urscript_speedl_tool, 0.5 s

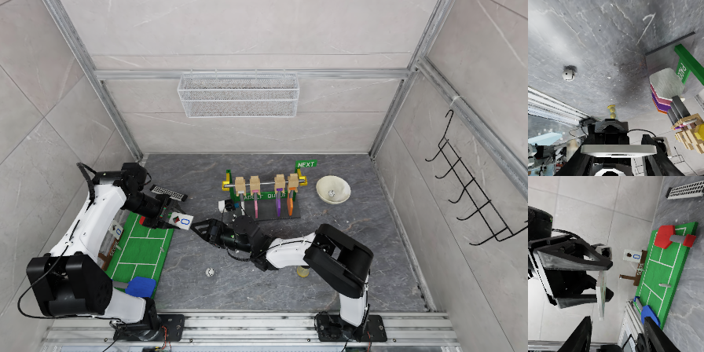R -208 704 369, -95 10 30, 17 96 21, 49. L -270 689 393, 57 82 7, 27 -27 93, 43. Camera 890, 0 77 64, 100 0 0

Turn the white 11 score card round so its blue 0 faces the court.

speedl(in_tool([0.093, 0.053, -0.197, -0.27, 0.24, -0.60]), a=5) # right
rq_move(120) # right
speedl(in_tool([0.109, -0.068, -0.036, 0.24, 0.85, -0.12]), a=5) # left
rq_move(255) # left
